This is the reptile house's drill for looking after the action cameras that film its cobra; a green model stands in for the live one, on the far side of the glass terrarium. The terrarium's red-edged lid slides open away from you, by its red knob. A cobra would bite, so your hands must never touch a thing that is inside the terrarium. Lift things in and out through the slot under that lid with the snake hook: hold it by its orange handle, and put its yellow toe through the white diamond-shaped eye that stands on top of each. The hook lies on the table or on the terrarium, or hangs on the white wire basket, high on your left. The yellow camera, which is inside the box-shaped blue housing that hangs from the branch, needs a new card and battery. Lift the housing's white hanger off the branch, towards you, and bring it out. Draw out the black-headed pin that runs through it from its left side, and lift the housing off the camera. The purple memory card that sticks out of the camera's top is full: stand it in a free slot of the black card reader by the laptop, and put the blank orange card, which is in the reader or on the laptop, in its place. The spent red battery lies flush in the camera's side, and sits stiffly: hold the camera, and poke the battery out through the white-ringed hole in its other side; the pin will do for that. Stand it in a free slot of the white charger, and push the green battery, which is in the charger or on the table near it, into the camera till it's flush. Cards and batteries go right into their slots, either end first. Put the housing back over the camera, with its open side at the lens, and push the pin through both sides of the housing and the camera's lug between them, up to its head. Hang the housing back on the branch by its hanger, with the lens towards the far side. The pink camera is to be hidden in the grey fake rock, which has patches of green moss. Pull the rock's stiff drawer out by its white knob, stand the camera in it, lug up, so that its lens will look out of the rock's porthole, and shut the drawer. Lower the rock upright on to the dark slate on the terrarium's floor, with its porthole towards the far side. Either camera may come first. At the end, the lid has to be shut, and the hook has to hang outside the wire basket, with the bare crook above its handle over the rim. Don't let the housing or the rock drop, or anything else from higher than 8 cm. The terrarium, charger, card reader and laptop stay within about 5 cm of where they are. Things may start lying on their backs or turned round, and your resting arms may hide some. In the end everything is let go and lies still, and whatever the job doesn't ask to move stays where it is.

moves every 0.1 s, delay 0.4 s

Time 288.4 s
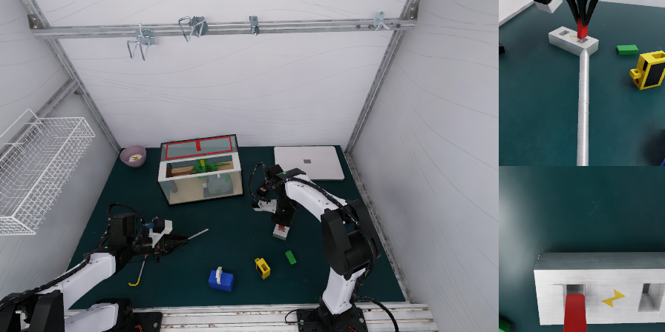C548 R522696359498600500538501592012 L446682338593525526527498404016

R500513500
R500510500
R500506500
R500505499
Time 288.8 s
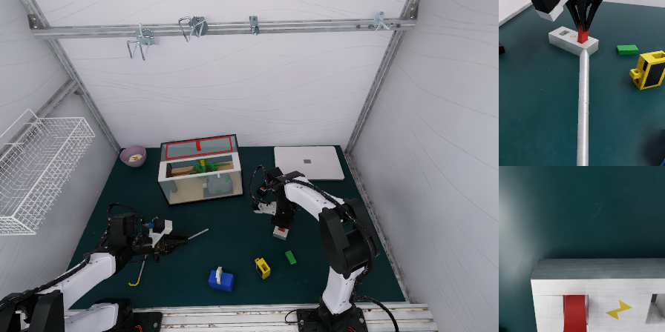C548 R523699359498600500538501592012 L446682338593525526527498404016

R500504499
R500504499
R500504499
R500504499
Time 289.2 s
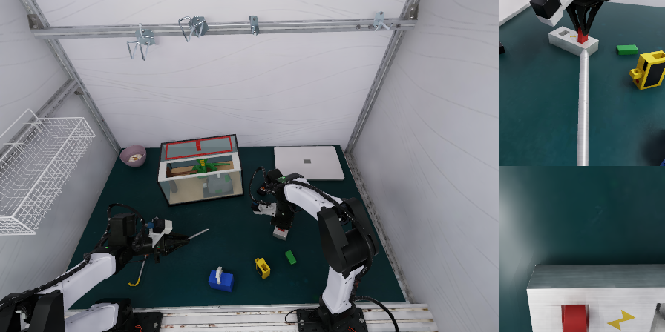C548 R523700359498600500538501592012 L446682338593525526527498404016

R500504499
R500504499
R500503499
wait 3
R500501499500500500516
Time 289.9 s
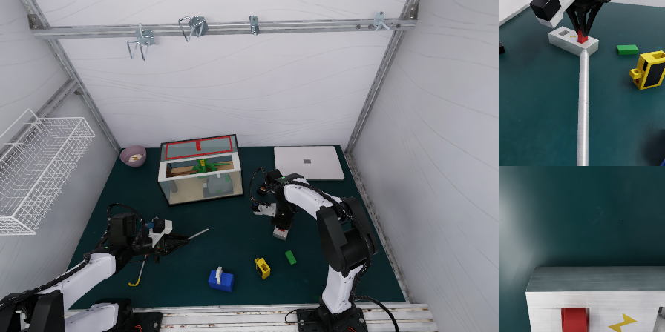C548 R523701359498600499538501592012 L446682338593525526527498404016

R500501499500500500516
R500500500500500500513
hold
hold
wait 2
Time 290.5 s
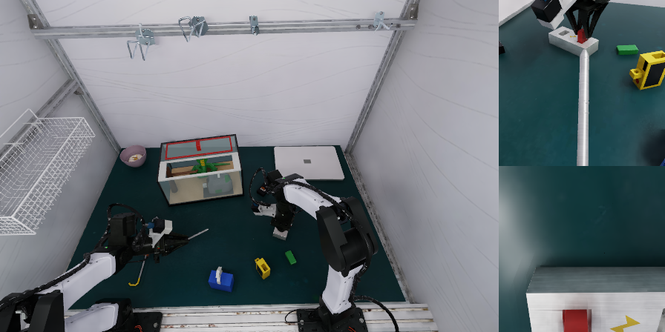C548 R523702359498600499538502592026 L446682338593525526527498404016

hold
R499486500
R499473500
R500463498501501500500
R501457495503503501500
R504467486506507501500
R507477480509510501500
R509489474512515502500
R509497471514517503500
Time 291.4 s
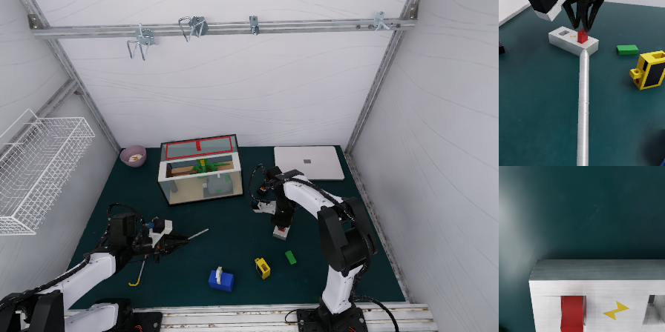C548 R522698360498600499538502592026 L446682338593525526527498404016

R508499474517520506510
R506497479520522508510
R505497483521523510506
R504497484521523511500
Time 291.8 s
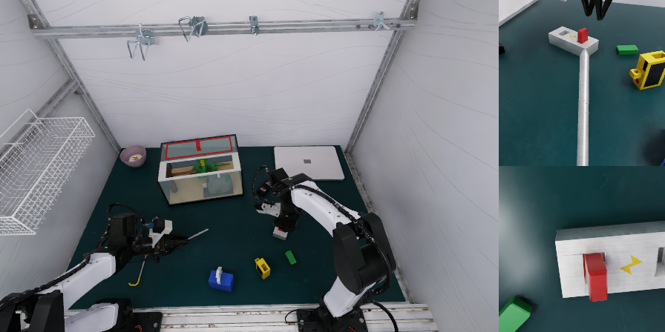C548 R525692352497600505547497588026 L446682338593525526527498404016

R504498484520523513500
R505497484519523514500
R505497484518523516500
R505497485516522517500
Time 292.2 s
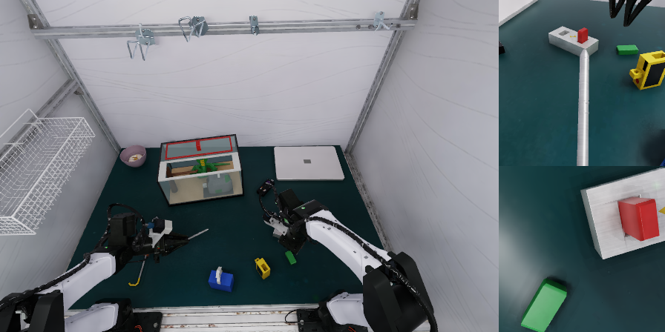C548 R529694340493598519563489577035 L446682338593525526527498404016

R503496492512517513500
R503496494510515512500
R503497494508514511500
R504500491507513510500
